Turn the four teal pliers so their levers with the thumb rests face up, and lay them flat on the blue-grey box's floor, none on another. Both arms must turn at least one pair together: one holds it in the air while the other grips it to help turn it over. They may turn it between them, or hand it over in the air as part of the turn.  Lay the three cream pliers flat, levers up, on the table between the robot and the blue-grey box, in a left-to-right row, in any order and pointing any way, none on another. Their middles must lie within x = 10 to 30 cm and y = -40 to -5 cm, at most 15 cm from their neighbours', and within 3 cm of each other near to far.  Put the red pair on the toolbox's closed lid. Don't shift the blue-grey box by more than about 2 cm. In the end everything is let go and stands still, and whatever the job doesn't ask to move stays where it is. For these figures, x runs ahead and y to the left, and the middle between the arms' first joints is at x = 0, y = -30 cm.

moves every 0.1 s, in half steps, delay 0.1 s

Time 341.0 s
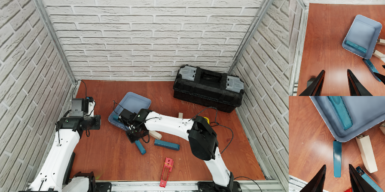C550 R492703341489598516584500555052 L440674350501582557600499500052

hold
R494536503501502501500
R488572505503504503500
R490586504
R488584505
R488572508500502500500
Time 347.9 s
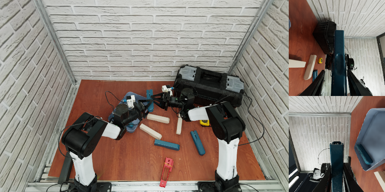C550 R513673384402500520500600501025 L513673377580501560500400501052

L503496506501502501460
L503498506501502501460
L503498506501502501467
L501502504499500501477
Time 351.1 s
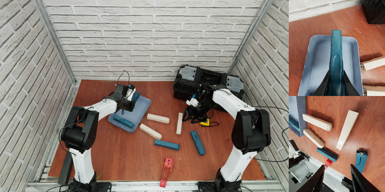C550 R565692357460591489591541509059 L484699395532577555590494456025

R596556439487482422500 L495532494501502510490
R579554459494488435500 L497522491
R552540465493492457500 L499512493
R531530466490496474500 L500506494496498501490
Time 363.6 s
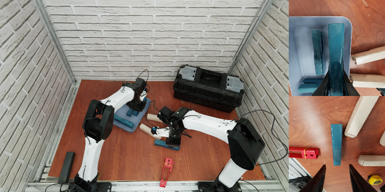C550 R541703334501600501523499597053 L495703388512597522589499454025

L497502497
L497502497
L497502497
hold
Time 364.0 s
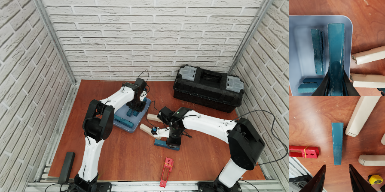C550 R541703334502600500522500597053 L495703387512597522589500454025

hold
L501496501
L501496501
L501496501
R494532508503500503500 L501530510
R491566514504502504500 L502564517503500497490
R492580512504502504500 L501578518
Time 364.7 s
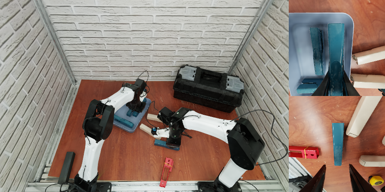C550 R541705334501600499522500598053 L494705387512597522589500454025

R491572517507502505500 L502580517
R488546519508502506500 L505562512
R487530518508502506500 L508542509503500497490
R491518514507500505500 L510524507
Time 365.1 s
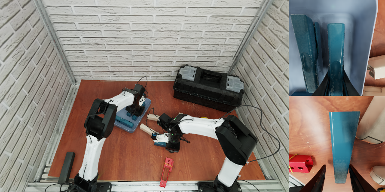C550 R542716333503600498522502597053 L493716388511597521589500455025

R495512510 L510518505
R497504508 L510518505
R497500508 L510516505
R497498508 L510516505
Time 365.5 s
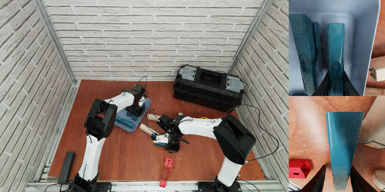C550 R542718333502600499522501597053 L493716388511597521589500455025

R494496508 L510514505
R495496510504502502460 L510514505501500499514
R495498510504502502460 L510514505501500499513
R495496510504502502465 L510514505500500497512
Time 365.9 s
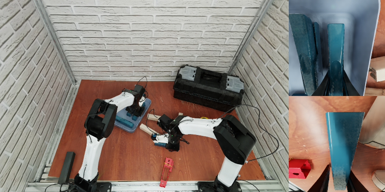C550 R542718333502600499522501597030 L493716388511597522589500455031

R497498508503502503476 L506514500
R495498507504502502476 L504512496
R495498507504500502476 L502506496
R495498507 L501464499
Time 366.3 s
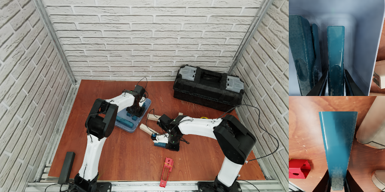C550 R542718333502600499522501597024 L493718389512597522589500455037

R498498507 L501426501501500499500
R498460504504500502490 L500414497
R500424503506500503490 L500410494501500499500
R495394513518490511490 L494416481499500501500
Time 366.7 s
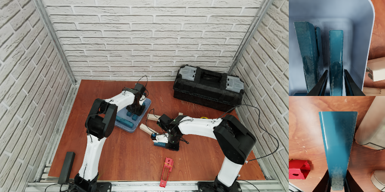C550 R541717333501600499522501597024 L493714389511597521589500455037

R488378525532478520490 L490420477496500501500
R473396544550468533490 L494388470495496491500
R457422562564460542490 L501356466494492481500
R442432564567454549490 L522350450485480448520
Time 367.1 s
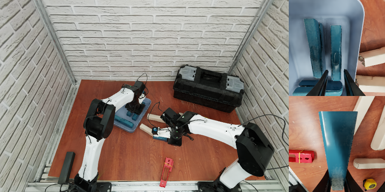C550 R539702337488598515514487598024 L492707386510598517589498455037

R431424567570450555490 L535360432475468420520
R421404573574450559490 L532376432471462404510
R418388573578448561490 L533386445471462398500
R422382569583448560490 L538388456476464397500
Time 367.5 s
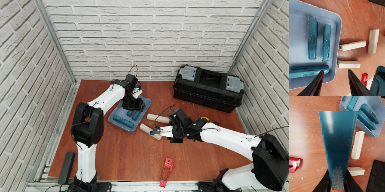C550 R533696345462585536500461592024 L494690378539591512589466471056

R427378565585448560490 L540382458478466394500
R430392560583448557490 L536376453480468396500
R431402555580448557490 L531370454483468396500
R436396549583448557490 L527372456484470400500
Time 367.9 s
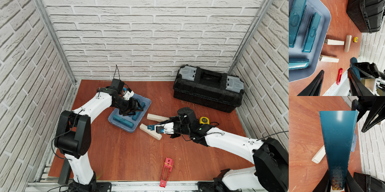C550 R526688354436559549495433574024 L496681369573568513568427498056

R442392540584448556490 L524376456487474406500
R446372539588450557490 L523388457489478418500
R448354540591452557490 L521400458491482426500
R459384532575460548490 L520418465492486442500
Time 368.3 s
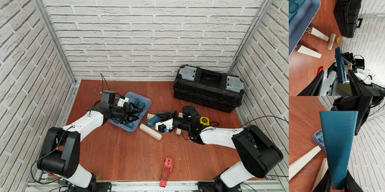C550 R520682363416528546499414551024 L498674360590538522534408520056

R466408526561466542490 L519434471495488453500
R480442513541476527490 L519450479498494469500
R488476505522484515490 L516468482498500480500
R494476500515490510490 L510468493503500489500
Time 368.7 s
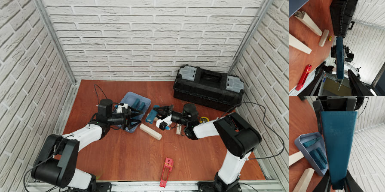C550 R515677368408507538507406534024 L500672355594523526514406532056

R494472500512494508490 L507470496506502492500
R496470501511496509490 L506472495509502495500
R497472503510498507490 L505474493509502495500
R498472504510498507490 L505476493509502495500
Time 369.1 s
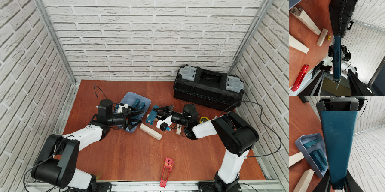C550 R515678367407505535507406532024 L500671355594521526511406534056

R498474504508498506490 L505476493510502496500
R498478504508500506490 L503478494509502497500
R498486504504500504490 L502480496507502499500
R499494501 L501488499
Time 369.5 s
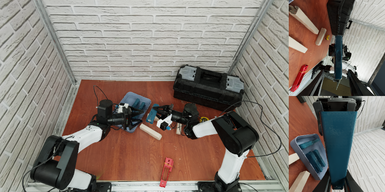C550 R515675368406501535509405529024 L501669355595519527510406531056

L501496499
L501498501
hold
hold
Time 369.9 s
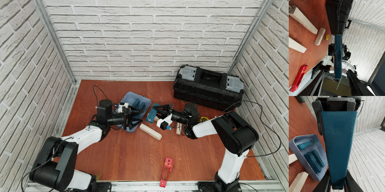C550 R515674368406500535510405528024 L501669354595519527510405530056

L528492515504496499500
L554486529507492496500
L571492530506492497500
L568500529501492499500
L550506525499492499500
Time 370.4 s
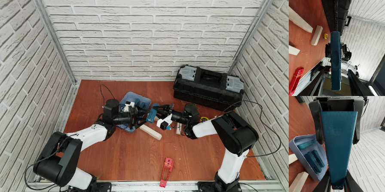C550 R515674368406500535510405528024 L510668354595518524510404528056

L536508521499492499500
L521510519497492500500
L512508516497494500500
L506504516497494500500
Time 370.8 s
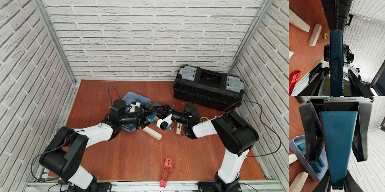C550 R515674368406500535510405528024 L516669355595518524511405528056

L502502514
L501504513497496500460
L501504513497496500460
L501504513497496500463
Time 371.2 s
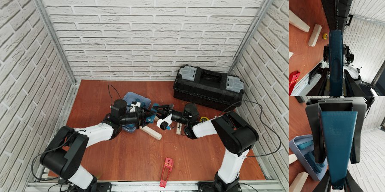C550 R515674368406500535510405528024 L516669355595518524511405528031

L501504513497496500476
L500504511497496500477
L500502508499496499477
R499500499500500500528 L498502507
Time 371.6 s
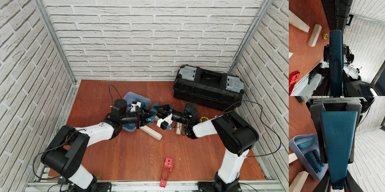C550 R515674369406500535510405529024 L517669356595518524511405529025

R499500499501500499528 L498502507
R499500499501500499524 L498500504
hold
L500496497
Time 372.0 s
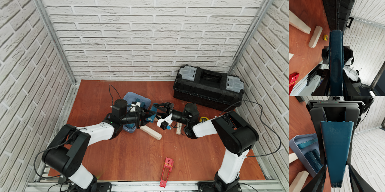C550 R515674369407501535510405529051 L516670357595519526510405530025

L499496496
R518498484501496501500 L478500493500506503490
R536494472501494501500 L455506490498510504490
R568534467469502490500 L429542497499518525490
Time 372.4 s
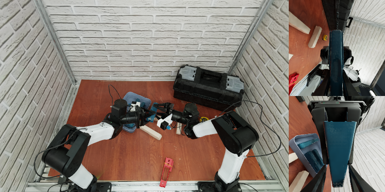C550 R516675368406501535510405529051 L515670357595518526510405530025

R593566468441510481500 L414576504504524545490
R591558492427524477500 L417580517516526561490
R575554510422530474500 L423578523526530569490
R559562505415532473500 L423578528534534578490
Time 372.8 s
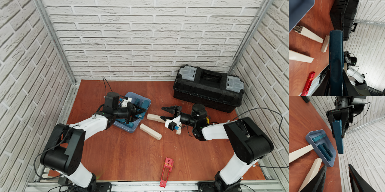C550 R528680366410516540505412548051 L503675365590534526529407522025

R555570498409532470500 L416580539541534585490
R557592488401534467500 L410578556546534591490
R560608482394536465500 L408574566550534595490
R557598482395536466500 L407572576553532595490
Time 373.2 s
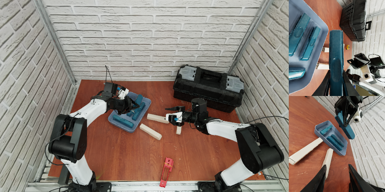C550 R534687368420544540503436577051 L492681378575560528564423494025

R553588484398538466500 L406568581554530597490
R549576488402538468500 L412562590557526594490
R544564492406536470500 L418554600559524593490
R531556504422532474500 L432570574545522581490
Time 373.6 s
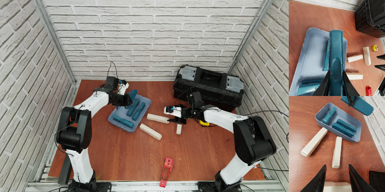C550 R539695371434570528510472595051 L481689393548577542587463467025

R519554509436528481500 L444584549531520569490
R508544506458520487500 L461570523515514546490
R501532504476512495500 L477554505503510527490
R503518497487508498500 L492534497498506513490
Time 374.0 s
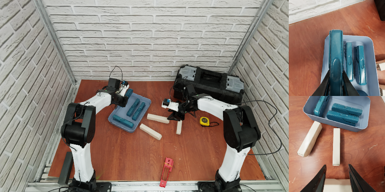C550 R540701376443581516520495598051 L473699401528581552590496457025

R502510496492504500500 L497522494498506507490
R502508496493504501500 L497520491496504504490
R502506496493502501500 L499522487494504505490
R500508494493502501500 L498522486493504504490
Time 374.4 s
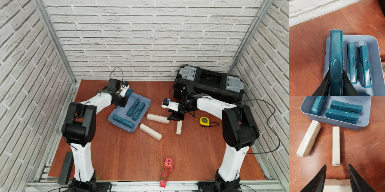C550 R540702376444581515522497598051 L472699402526580553590499456025

R500508494494502500500 L498522486493504504490
R500506494494502500500 L501522486493502504490
R500504494 L499520487491502503490
R502504496 L499514487493502501490
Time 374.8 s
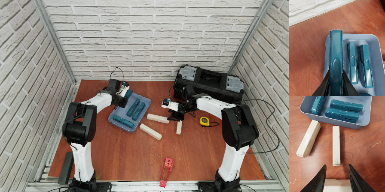C550 R541703376444582514523498597051 L472701402526581552590500455025

L500508492
L502502493
hold
hold
